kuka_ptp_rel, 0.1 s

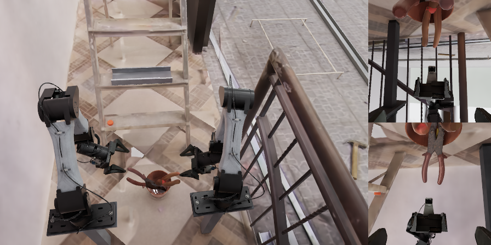R joints -12 142 33 15 -56 84, 214 -132 291, 12 81 -57, -99 14 -1, 91. L joints 4 142 56 -24 55 -67, 252 108 309, -15 -83 -54, 99 -17 -3, 91. Camera -255 4 1310, 55 -14 -82, -14 -99 7

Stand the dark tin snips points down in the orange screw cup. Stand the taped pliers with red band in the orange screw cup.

R: PTP_REL {A1 -0.01, A2 0.05, A3 -0.11, A4 0.18, A5 -0.07, A6 -0.10}
R: GRIP(92.2)
L: PTP_REL {A1 -0.04, A2 0.01, A3 -0.11, A4 0.16, A5 0.06, A6 -0.07}
L: GRIP(92.2)
